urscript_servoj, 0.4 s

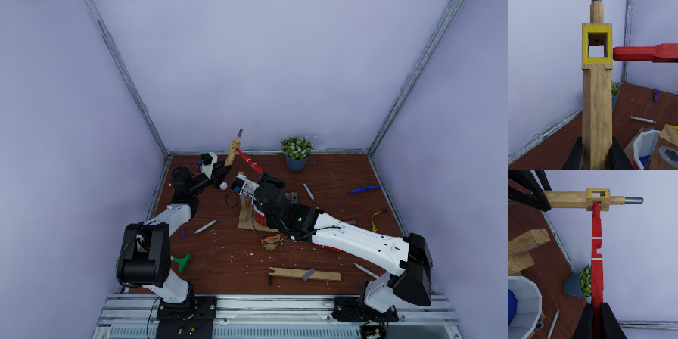R joints 62 93 83 -11 50 -47, 327 36 337, 96 16 -23, 27 -39 88, 11. L joints -1 93 49 44 48 3, 432 175 270, 65 -76 2, -75 -65 -6, 24. Camera -104 50 895, 64 3 -77, 1 -100 -3
servoj([1.0784, 1.6274, 1.4454, -0.1889, 0.8771, -0.8256]) # right
rq_move(226) # right
servoj([-0.0215, 1.6211, 0.8609, 0.7729, 0.8422, 0.0482]) # left
rq_move(190) # left

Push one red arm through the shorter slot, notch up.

servoj([1.0716, 1.6551, 1.4799, -0.2016, 0.8730, -0.8157]) # right
rq_move(255) # right
servoj([-0.0209, 1.6192, 0.8599, 0.7729, 0.8414, 0.0491]) # left
rq_move(255) # left
